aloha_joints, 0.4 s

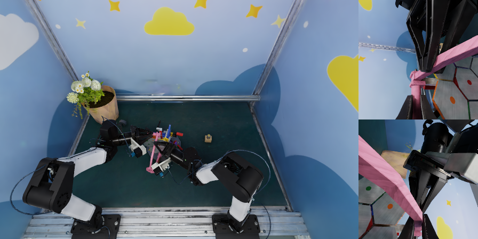R joints 46 102 33 74 -13 -103, 292 47 206, 52 85 9, -25 5 97, 8. L joints -13 89 42 31 58 91, 339 78 216, 30 -94 -13, -24 6 -97, 12. Camera -122 -54 889, 63 0 -77, 0 -100 0
[-0.229, 1.553, 0.736, 0.547, 1.020, 1.587, 0.13, 0.798, 1.774, 0.579, 1.285, -0.224, -1.791, 0.09]

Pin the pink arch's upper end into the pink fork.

[-0.231, 1.551, 0.736, 0.542, 1.014, 1.587, 0.26, 0.798, 1.774, 0.579, 1.285, -0.224, -1.791, 0.00]
